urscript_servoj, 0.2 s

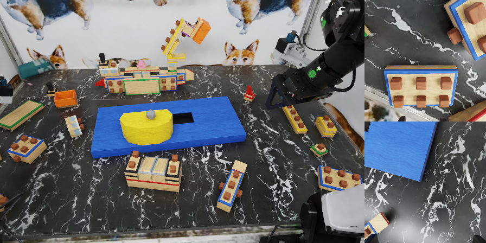R joints -12 69 65 -66 -21 -26, 262 -295 177, 36 28 -89, 37 -92 -14, 79. L joints 28 109 90 -73 -1 82, 307 465 93, -4 -2 -100, -81 -59 4, 27. Camera -158 -35 505, 74 -4 -67, -6 -100 0
servoj([-0.2123, 1.2045, 1.1277, -1.1479, -0.3691, -0.4566]) # right
rq_move(39) # right
servoj([0.4921, 1.9080, 1.5697, -1.2767, -0.0099, 1.4316]) # left
rq_move(181) # left

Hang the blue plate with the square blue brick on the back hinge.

rq_move(36) # right
servoj([0.5118, 1.8914, 1.5320, -1.2323, -0.0075, 1.4559]) # left
rq_move(182) # left
